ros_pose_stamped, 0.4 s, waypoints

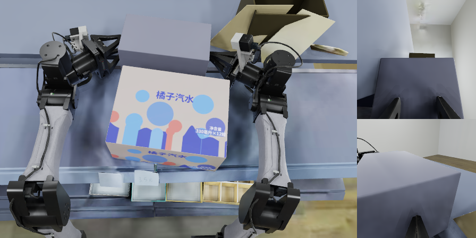R 481 -158 66, 54 84 -3, 84 -54 -5, 0. L 516 94 60, 62 -78 -4, 6 0 100, 45. Camera 1 -6 708, 41 -8 -91, -3 -100 7
right_pose: {position: {x: 0.4805, y: -0.1584, z: 0.0660}, orientation: {x: -0.637, y: -0.330, z: -0.603, w: 0.348}}
right_gripper: {position: 0.0000}
left_pose: {position: {x: 0.5155, y: 0.0936, z: 0.0603}, orientation: {x: 0.675, y: 0.253, z: 0.215, w: 0.659}}
left_gripper: {position: 0.0451}

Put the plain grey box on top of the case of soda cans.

right_pose: {position: {x: 0.4686, y: -0.1309, z: 0.0802}, orientation: {x: -0.622, y: -0.352, z: -0.594, w: 0.369}}
left_pose: {position: {x: 0.4983, y: 0.0711, z: 0.0745}, orientation: {x: 0.683, y: 0.220, z: 0.191, w: 0.669}}
left_gripper: {position: 0.0459}
